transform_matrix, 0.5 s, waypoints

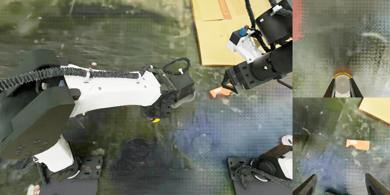R 232 -200 198, 30 13 -95, 42 -91 1, 78. L 189 35 37, 17 3 -98, 2 -100 -2, 22. Camera -30 61 595, 45 1 -89, 1 -100 0
right matrix: 0.857 0.422 0.295 0.232 0.402 -0.907 0.128 -0.200 0.322 0.009 -0.947 0.198; gripper: 0.078
left matrix: 0.985 0.016 0.174 0.189 0.012 -1.000 0.027 0.035 0.174 -0.024 -0.984 0.037; gripper: 0.022

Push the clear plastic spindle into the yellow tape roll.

right matrix: 0.855 0.431 0.288 0.232 0.409 -0.902 0.136 -0.200 0.319 0.002 -0.948 0.198
left matrix: 0.956 -0.015 -0.294 0.176 -0.009 -1.000 0.024 0.035 -0.294 -0.020 -0.956 0.031; gripper: 0.000
